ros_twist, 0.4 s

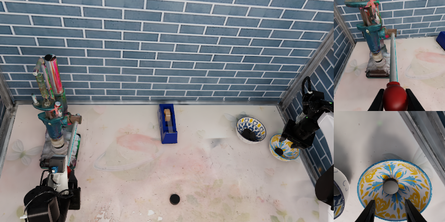R 492 -453 80, 15 -4 -99, -60 -80 -6, 44. L 349 320 186, 93 -6 -37, -8 -100 -3, 32. Camera 3 194 888, 61 -19 -77, -12 -98 14

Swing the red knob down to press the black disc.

right_twist: {linear: {x: -0.003, y: 0.002, z: -0.007}, angular: {x: 0.01, y: 0.02, z: 0.00}}
right_gripper: {position: 0.043}
left_twist: {linear: {x: 0.032, y: 0.002, z: 0.049}, angular: {x: 0.00, y: -0.13, z: 0.01}}
left_gripper: {position: 0.020}
